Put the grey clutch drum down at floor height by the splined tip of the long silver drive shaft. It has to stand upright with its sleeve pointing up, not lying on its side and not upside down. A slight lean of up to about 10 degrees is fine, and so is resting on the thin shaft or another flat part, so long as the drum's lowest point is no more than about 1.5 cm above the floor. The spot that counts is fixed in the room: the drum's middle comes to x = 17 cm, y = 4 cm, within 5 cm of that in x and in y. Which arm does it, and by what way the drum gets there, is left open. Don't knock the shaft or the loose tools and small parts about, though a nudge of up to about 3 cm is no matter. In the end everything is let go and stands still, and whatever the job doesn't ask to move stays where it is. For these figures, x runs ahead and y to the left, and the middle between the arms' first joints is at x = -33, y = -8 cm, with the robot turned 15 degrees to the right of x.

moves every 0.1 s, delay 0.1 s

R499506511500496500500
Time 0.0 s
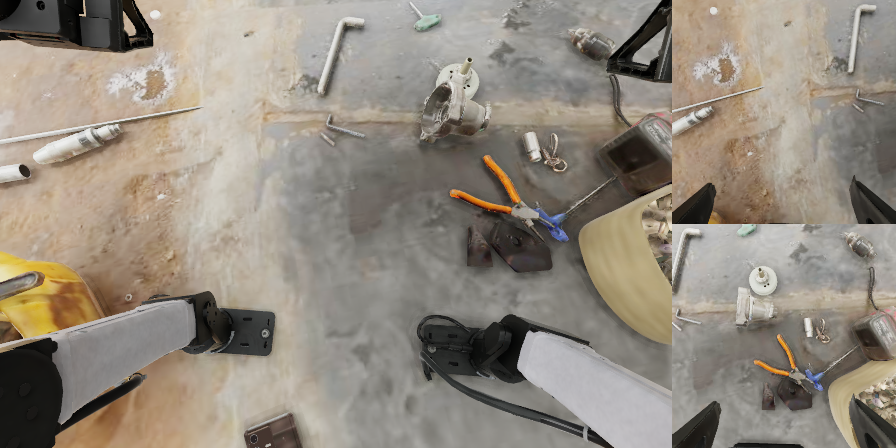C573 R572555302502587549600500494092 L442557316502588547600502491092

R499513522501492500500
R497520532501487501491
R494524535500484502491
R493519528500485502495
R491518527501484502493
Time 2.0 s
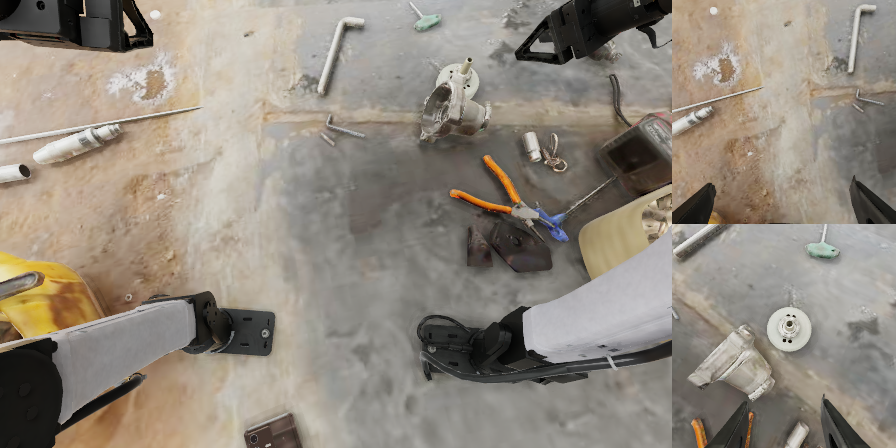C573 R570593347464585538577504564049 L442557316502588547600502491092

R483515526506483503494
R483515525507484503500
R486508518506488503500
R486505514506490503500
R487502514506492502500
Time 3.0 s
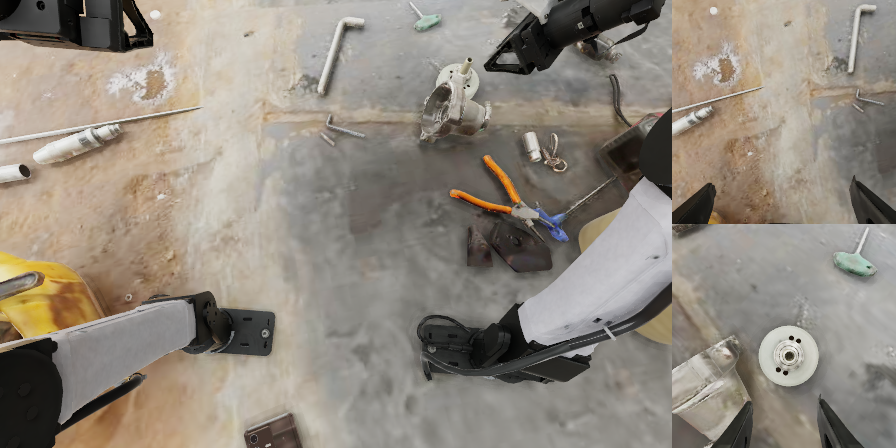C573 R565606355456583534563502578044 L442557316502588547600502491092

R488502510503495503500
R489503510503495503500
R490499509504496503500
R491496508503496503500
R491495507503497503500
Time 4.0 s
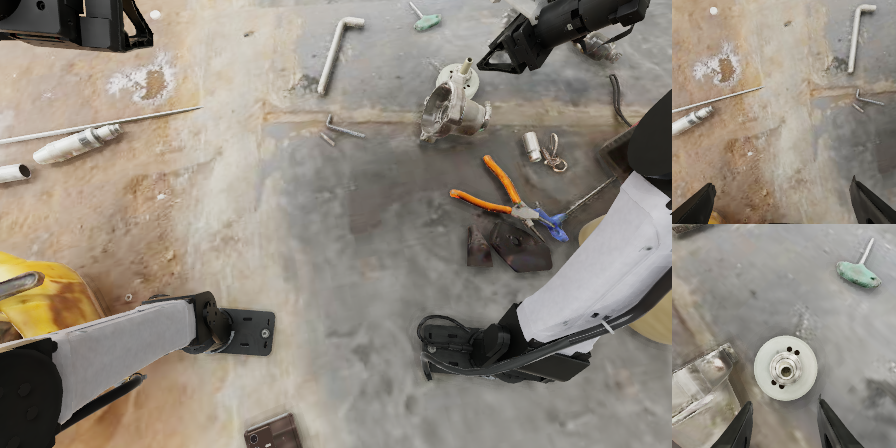C573 R563607357453582533559501581044 L442557316502588547600502491092

R498498501
hold
hold
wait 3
R498508503500500500494
R495515505500500500494
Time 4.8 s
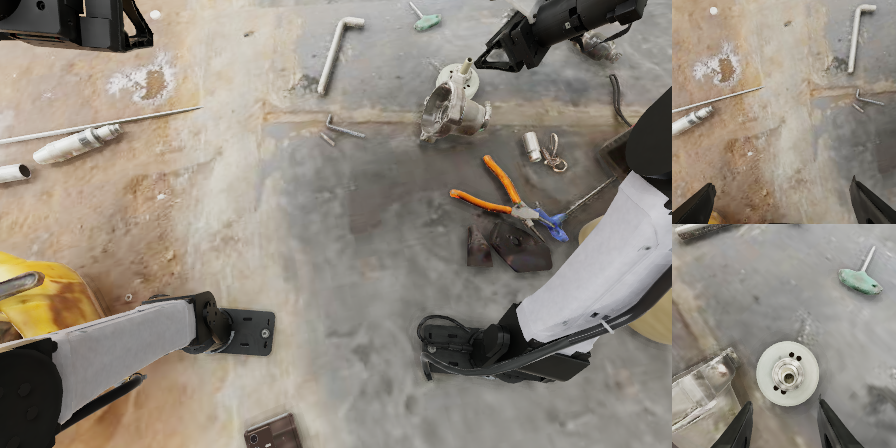C573 R562607358452581534558501581043 L442557316502588547600502491092

R493520505
R491522501
R493522498496501501500
R494521496495502501500
R495521494495502501500
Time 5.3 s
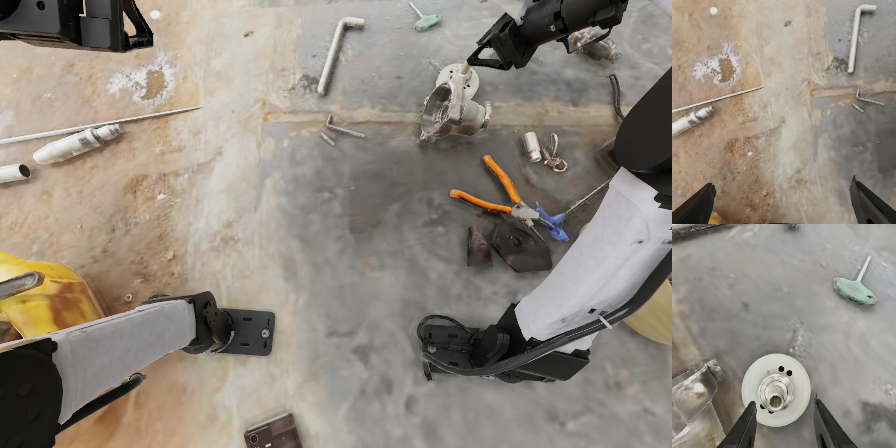C573 R560610362452580536557497582039 L442557316502588547600502491092

R495520494495502501500
R496519494495501500500
R496519494495501500491
R497519494495502500491
R498516493495502500466
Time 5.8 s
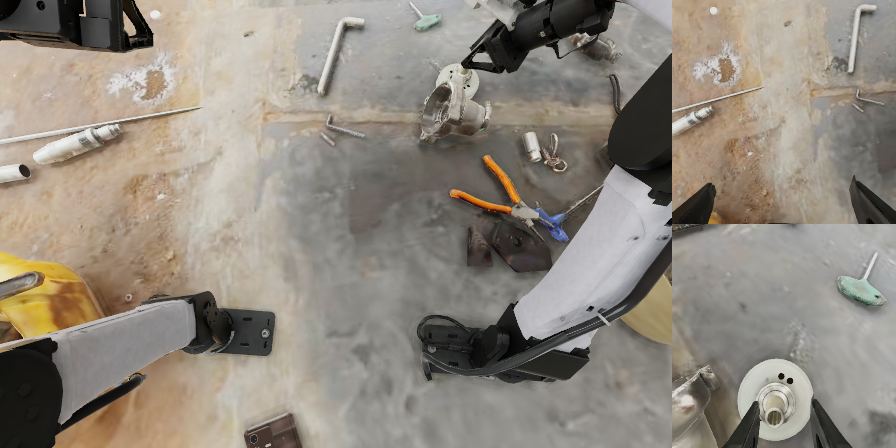C573 R559614363452580536557497582031 L442557316502588547600502491092

R499514492495502500469
R501513493495502500486
R501513492495502500486
R501513492495502500486
R501513493495502500490
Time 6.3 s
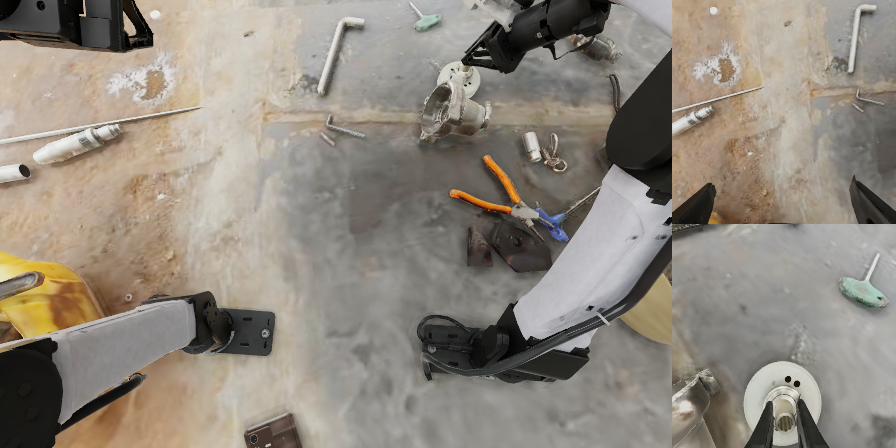C573 R558614363451580536557498582015 L442557316502588547600502491092

R501513493496501499490
R501513493496501499490
R501512493496501499490
R501513493496501499490
R501512493496501499490
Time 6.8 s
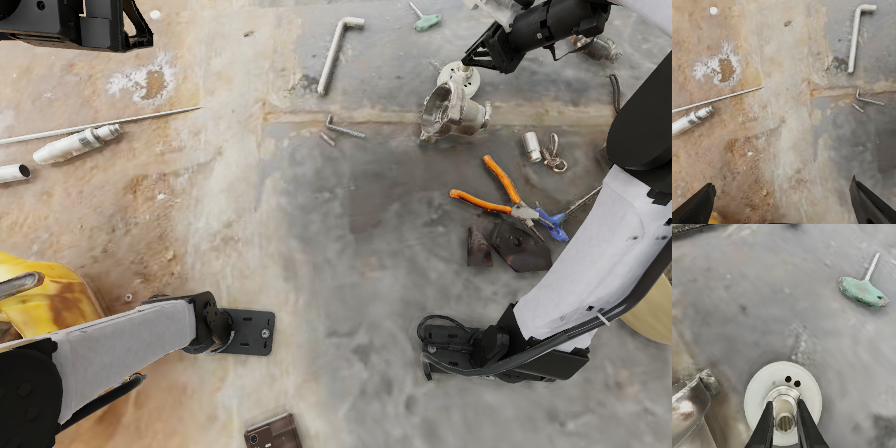C573 R558614363451579536558498582015 L442557316502588547600502491092

R501512493495501499490
R501512493495501499490
R501512493496501499490
R501512493496501499490
R501512493496501499490
R501512493495501499490
R501513493495501499490
R501513495496501499514
R502513496496501499514
R502513496496501499511
R501505499
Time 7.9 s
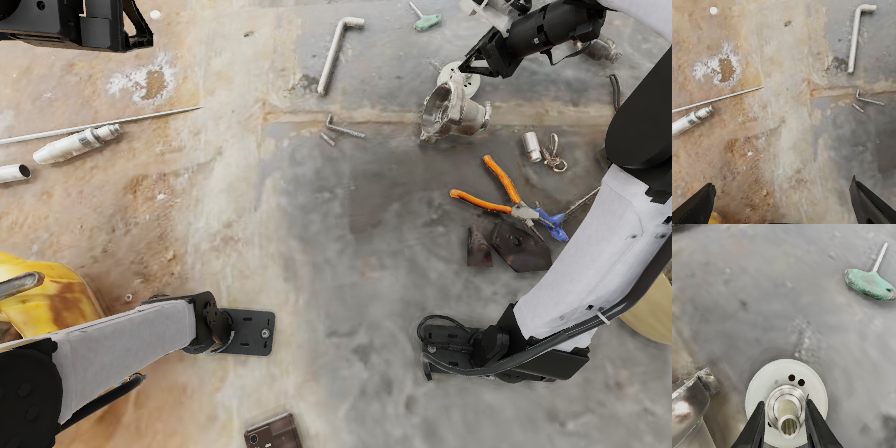C573 R558617362451580534558501581027 L442557316502588547600502491092

R501498500
R501496501
R501496500
R500496501
R500496501
R500496501
R500496501
R500496501
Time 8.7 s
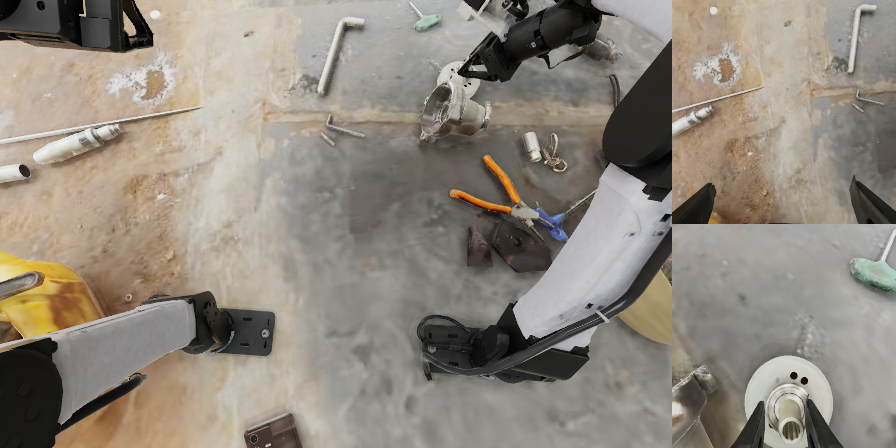C573 R559618362452581533559502581027 L442557316502588547600502491092

R500496501
R500496501
R500496501
R500496501501500500473
R500496501501500500473
R500497501500500500486
R499497501501499500486
R500496502501500500486
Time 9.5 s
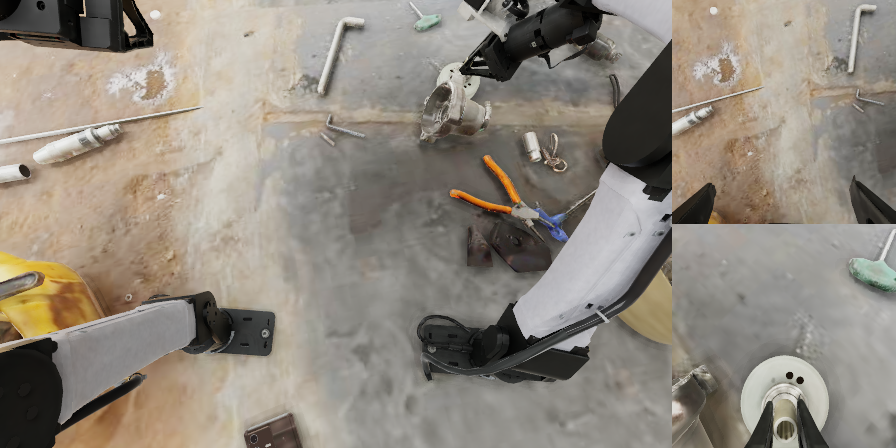C573 R559618362452581533559501581015 L442557316502588547600502491092

R500496502
R500497502
R500497502
R500497502
R499497502
R499497502
R499497502
R499497502
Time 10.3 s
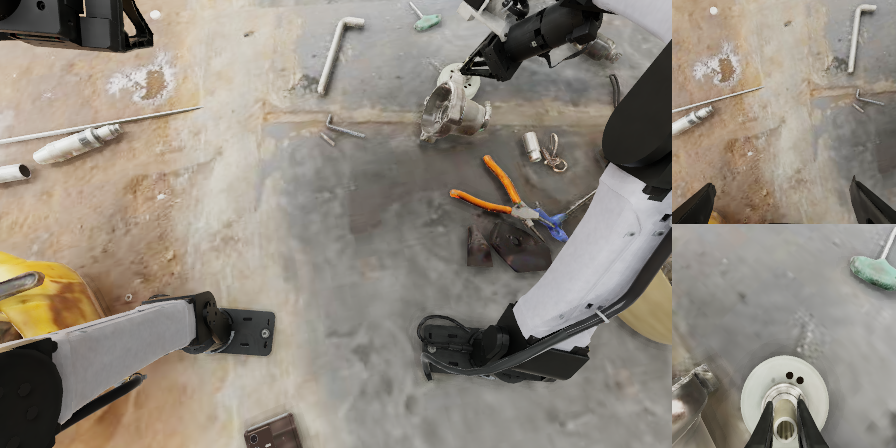C573 R559618362453582533559501581015 L442557316502588547600502491092

R499498502
R499498502
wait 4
R499489507
R499478514501502501490
R493468528501504500490
R487470536499505501490
R473487525497505500490
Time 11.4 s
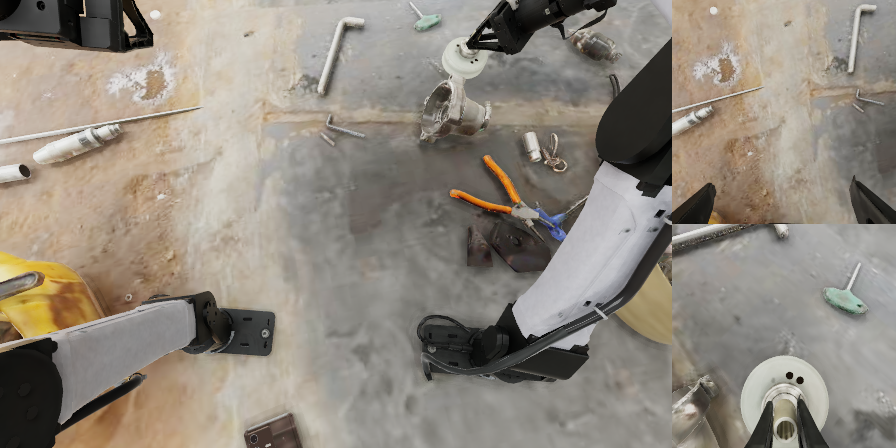C573 R557604370453580537560499580015 L442557316502588547600502491092

R465503510497506500490
R461511498495507500490
R475512493494506499490
R478503488495507499490
R476494490499508498490
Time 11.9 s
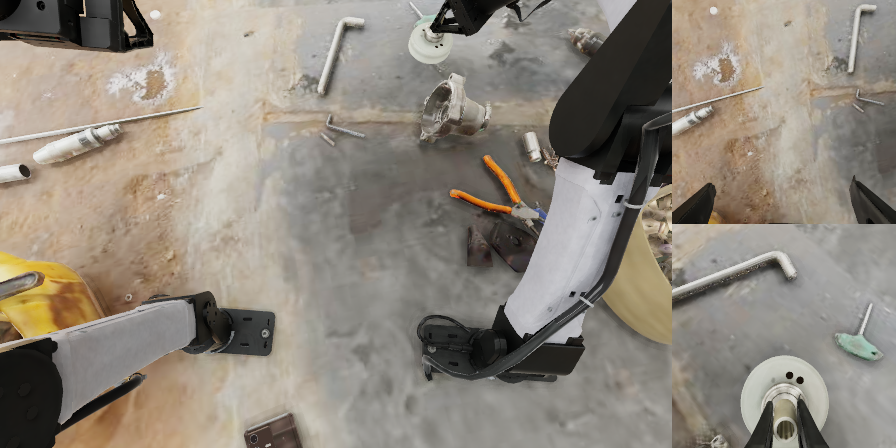C573 R541607374453580536562502578015 L442557316502588547600502491092

R471492487499509498490
R477490488500507498490
R475490488500506498490
R475492488500507498490
R472494488500509498490
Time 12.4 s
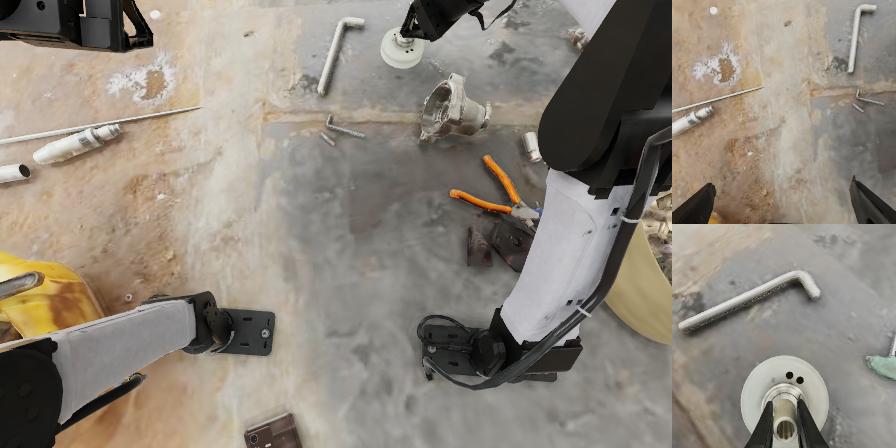C573 R528607372455581538567502575015 L442557316502588547600502491092

R479494489500507498490
R477493488500507498490
R477492490500508498490
R473492490501509497490
R480492491501507498490
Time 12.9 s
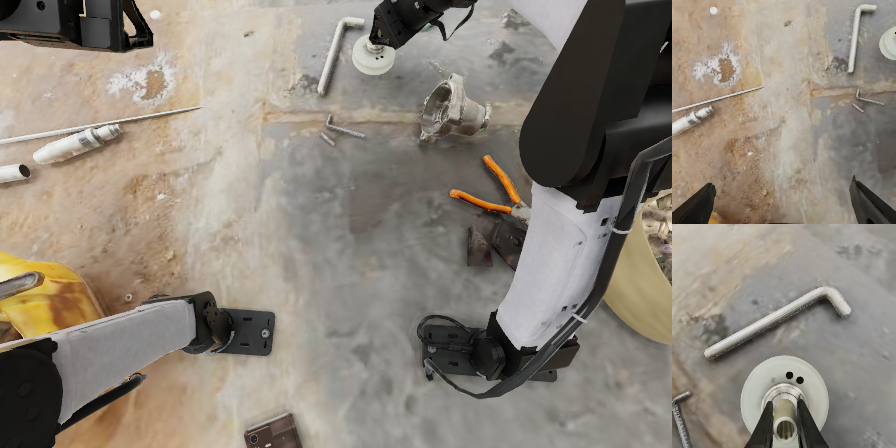C573 R512607369457581539570503571015 L442557316502588547600502491092

R479492490501507498490
R478492491502507497490
R474492492502508497490
R481492493502506497490
R479491493502506498490
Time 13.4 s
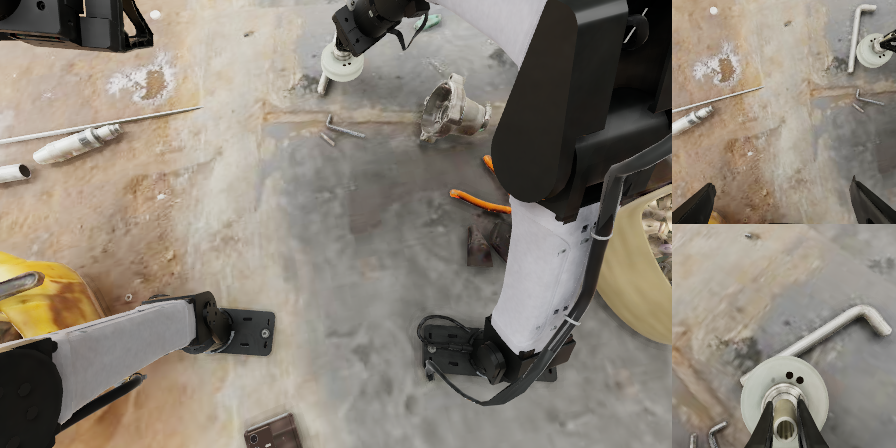C573 R497608364458582539571504570015 L442557316502588547600502491092

R478491497503506498490
R473491498504506498490
R479490501504505498490
R476494501504504498490
R476500502503505497490
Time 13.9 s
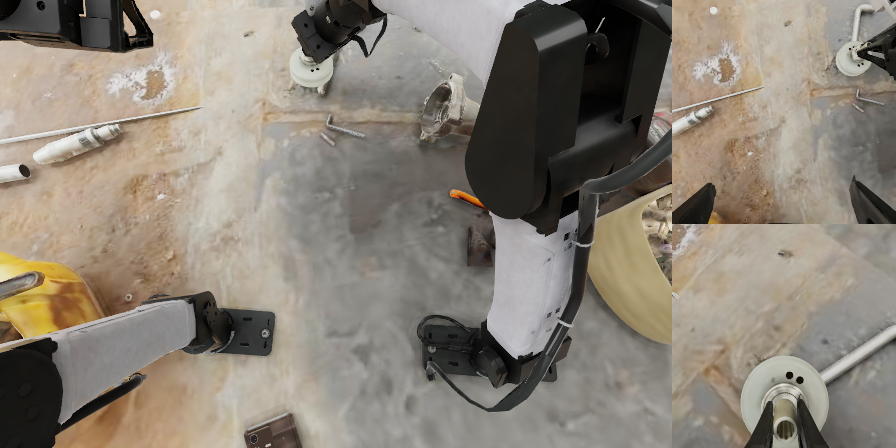C573 R484604361457581541572503569015 L442557316502588547600502491092

R471506501501505496490
R479512500500505496490
R478515499500505496490
R477513501500506496490
R471510501501506496490
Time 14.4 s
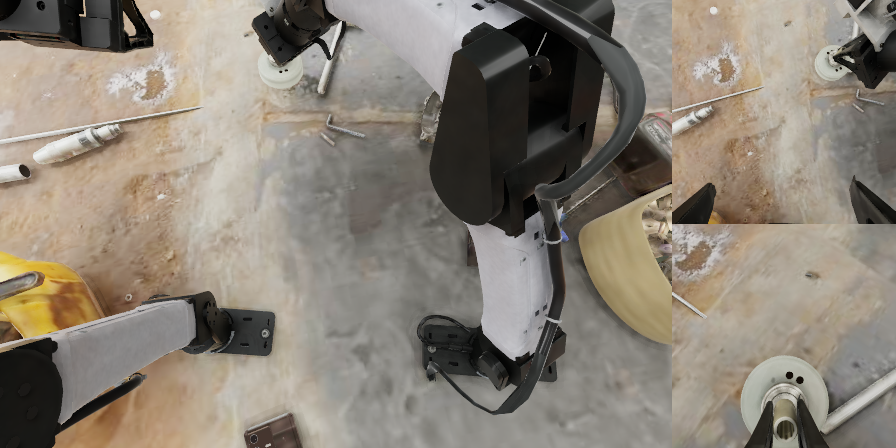C573 R472604359457581541572503569015 L442557316502588547600502491092

R479509501501505496490
R477510500501504496490
R476510502502505496490
R474510504503505496490
R476519501502505496490
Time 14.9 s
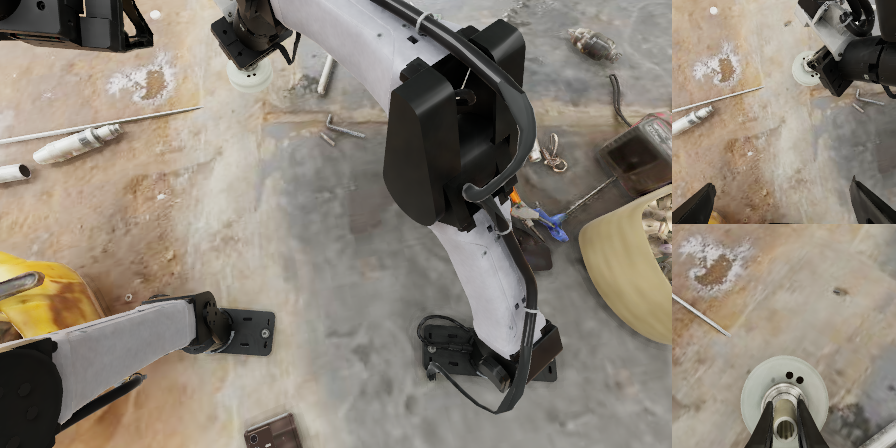C573 R456604356457581541572503569015 L442557316502588547600502491092

R481525502502505496490
R492524505501505496490
R503526508501506495490
R508524510502505496490
R510524510503505496490
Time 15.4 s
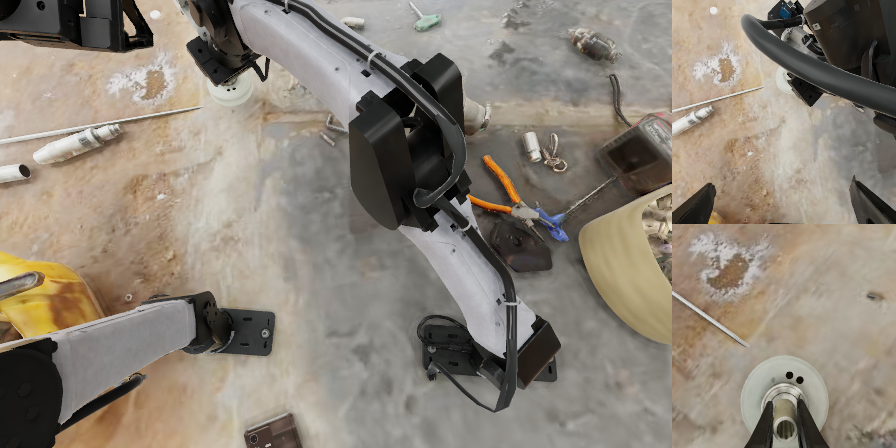C573 R447609355456580541572504569015 L442557316502588547600502491092

R513529506501504494490
R514523505500504494490
R511514507502504496490
R511513508503504496490
R512517506502504495490
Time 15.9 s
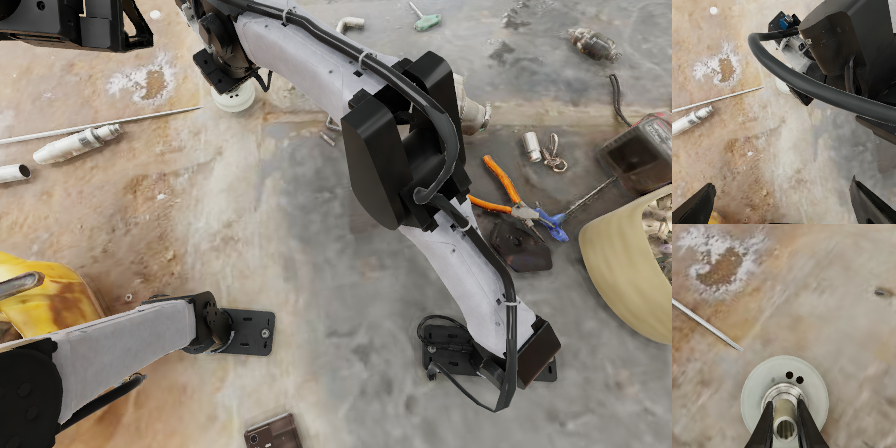C573 R447616355457580541572504569015 L442557316502588547600502491092

R513516506501504495490
R512512506502504496490
R512511506502504496490
R513510505501504495490
R513507505501504495490
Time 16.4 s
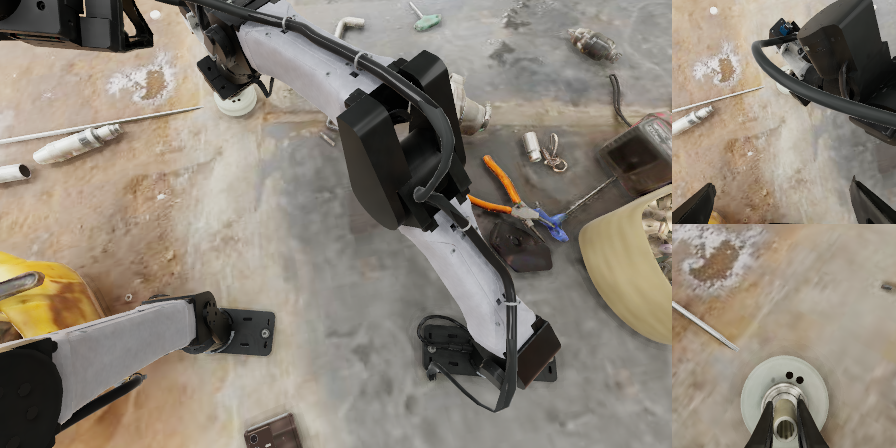C573 R447618355457581541573504569015 L442557316502588547600502491092

R513507506502504495490
R512507505502504496490
R511507504501503496490
R510507504500503496490
R510506504500503496490
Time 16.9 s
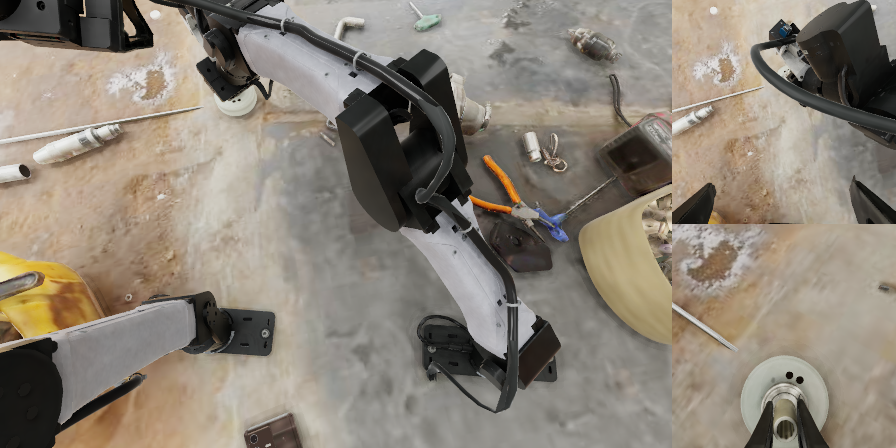C573 R447618355458580542573502568015 L442557316502588547600502491092

R509506503500502497490
R508506503500502497490
R506506502
R505506502
R504505501
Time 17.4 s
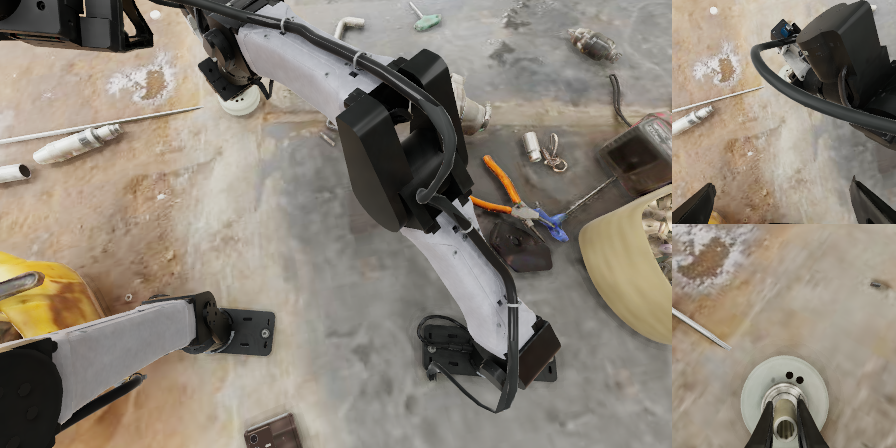C573 R449618356461581544574499567015 L442557316502588547600502491092

R503505501
R502505501
R502505501
R502505501
R502505501
R502505501
R502505501
R502504500
R502504500
R502504500
R501502500499500500514
R500500500499500500508
R500500500499500500529
R495498499500499501521
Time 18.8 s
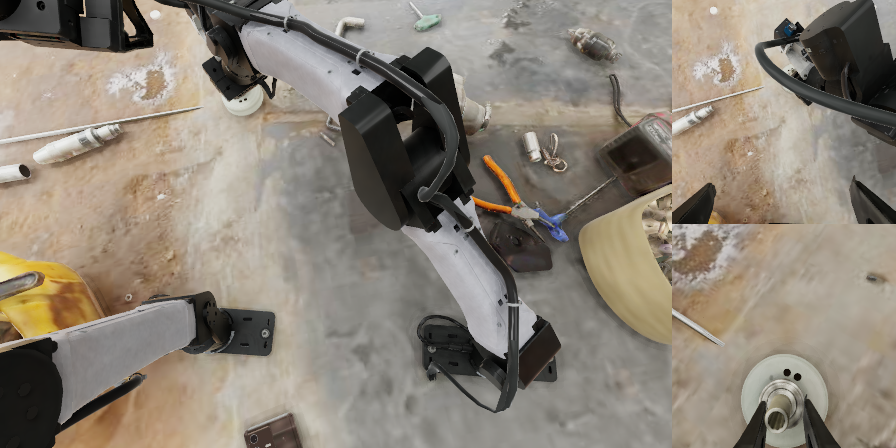C573 R451619356462582543575500566034 L442557316502588547600502491092

R494497499501499501511
R488496497501498502500
R487496496501498502500
R487495496501498502500
R490485492501498503500
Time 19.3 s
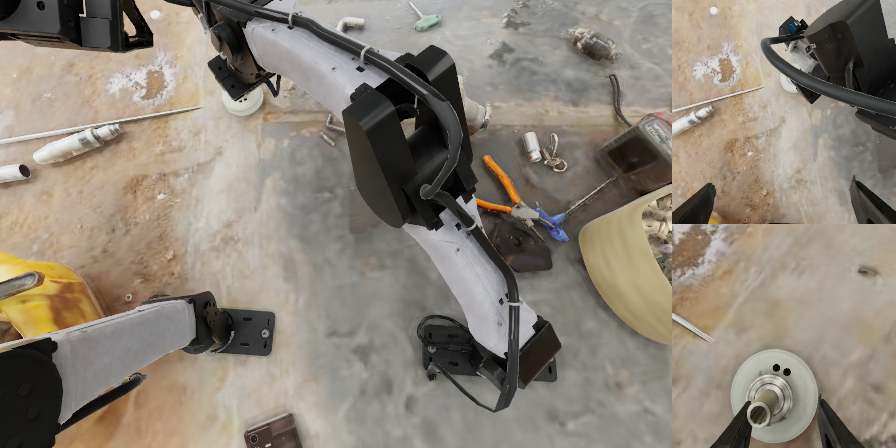C573 R453619357464583543576499565045 L442557316502588547600502491092

R494473488501497503500
R501459484501498503500
R506443479501498503500
R505436480503498504500
R501434485505498506500
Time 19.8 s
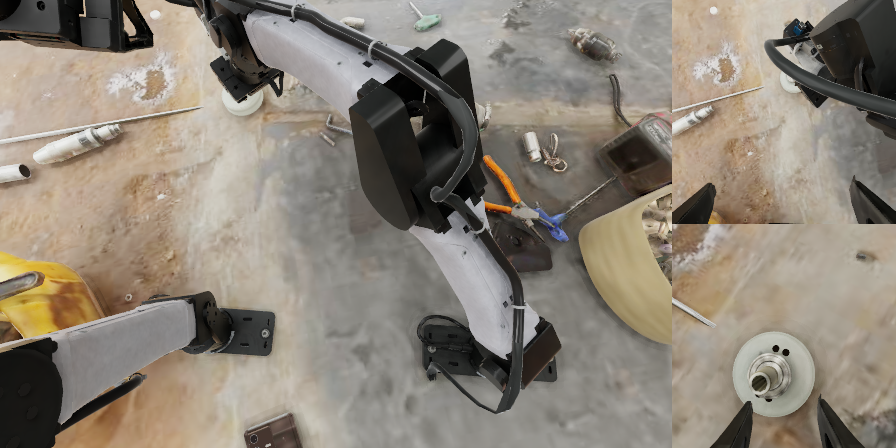C573 R456614353467585541576499565045 L442557316502588547600502491092

R498448488504498506500
R496465490503498505500
R495476491502498504500
R495479491501498503500
R494476492502498504500
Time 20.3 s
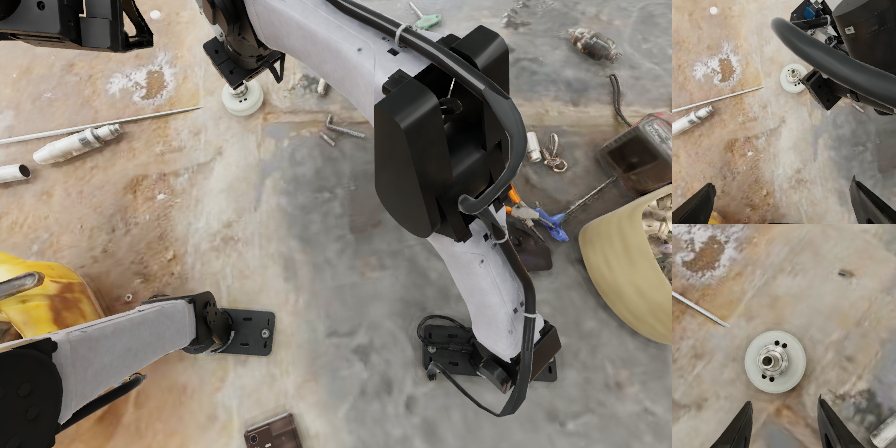C573 R457607352466584543576499565045 L442557316502588547600502491092

R493475493502498504500
R492475493503498505500
R493479494502498504500
R494488495501498503500
R496499497
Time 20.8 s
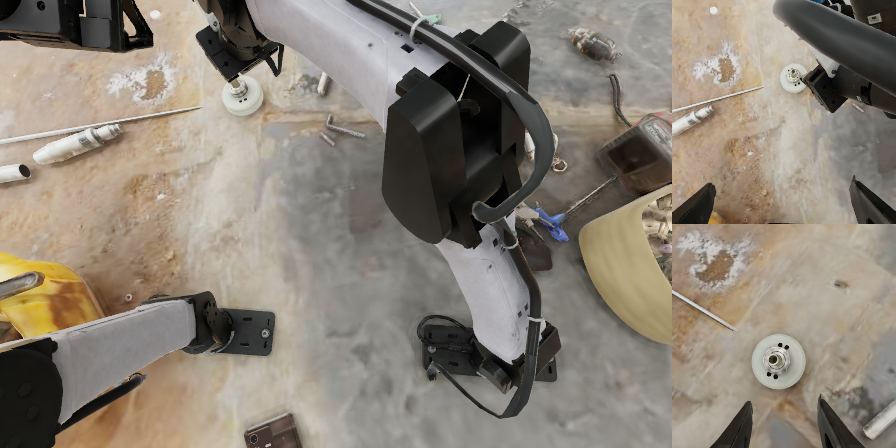C573 R457601351463581545576499565045 L442557316502588547600502491092

R497505498
R498505499
R499505499
R499505500
R500505500
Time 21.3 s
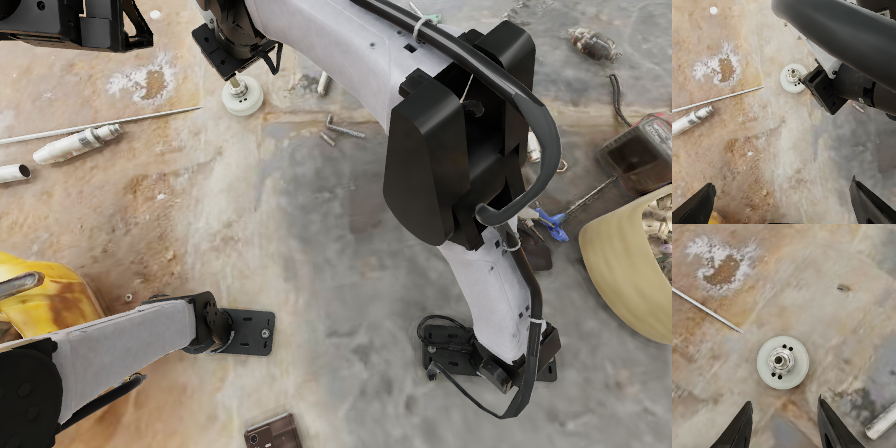C573 R456600351462581544575500566045 L442557316502588547600502491092

R500505500
R500505500
R500505500
R500505500
R500505500
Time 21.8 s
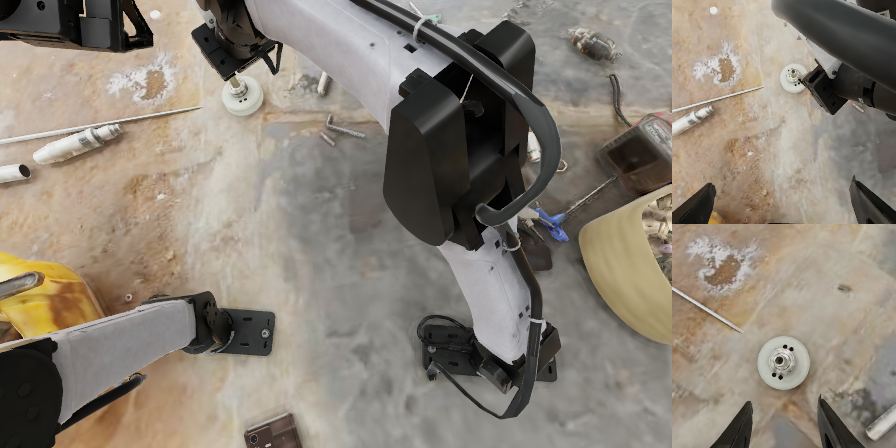C573 R456600350461581544575500566045 L442557316502588547600502491092

R500505500
R500505500
R500504500
R500504500
R500504500
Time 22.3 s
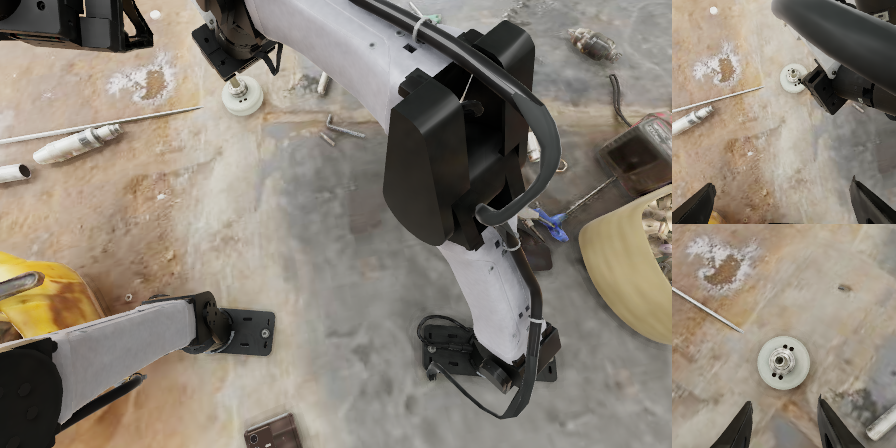C573 R456600350461581544575500566045 L442557316502588547600502491092

R500503500
R500503500
R500503500
R500503500
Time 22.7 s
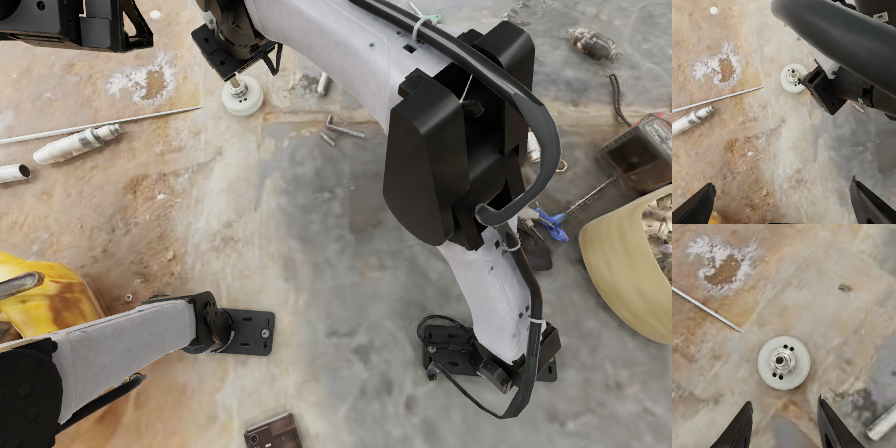C573 R456600350461581544575500566045 L442557316502588547600502491092

done
